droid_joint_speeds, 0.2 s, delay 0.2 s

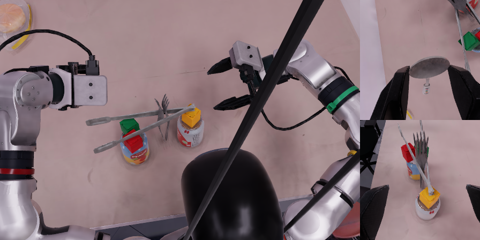R joints -105 -73 88 14 80 13 67, 322 -70 236, 9 88 -47, 100 -10 1, 83. L joints -114 86 -80 18 -40 -9 -75, 339 166 300, 47 -55 -69, -75 16 -64, 40. Camera -105 94 906, 48 -10 -87, -20 -98 0

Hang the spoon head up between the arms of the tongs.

[0.00, 0.00, 0.00, 0.00, 0.00, 0.00, 0.00, 0.00, -0.16, -0.19, 0.04, 0.09, -0.38, 0.77, -0.10, 1.00]
